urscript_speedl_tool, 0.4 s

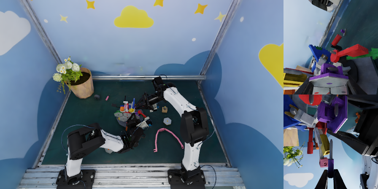R -25 671 455, -86 49 -16, 19 1 -98, 8. L -36 771 443, 4 16 99, 48 86 -16, 53. Camera 889, 0 77 63, 100 0 0

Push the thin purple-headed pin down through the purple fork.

speedl(in_tool([0.002, 0.001, 0.002, 0.00, 0.00, 0.00]), a=5) # right
rq_move(255) # right
speedl(in_tool([0.000, 0.001, 0.000, 0.00, 0.00, 0.01]), a=5) # left
rq_move(221) # left
